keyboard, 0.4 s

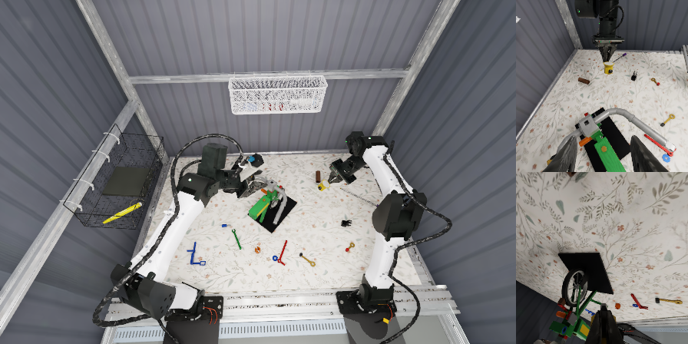R 290 719 536, -43 90 6, 53 30 -79, 6. L 4 553 427, 82 45 35, 31 17 -94, 49. Camera 898, -1 77 64, 100 1 0

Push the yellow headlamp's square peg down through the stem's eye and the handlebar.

R> a37 r39 s16 k1 e4 j10 x6 L> d12 r4 s10 i2 e2 l1
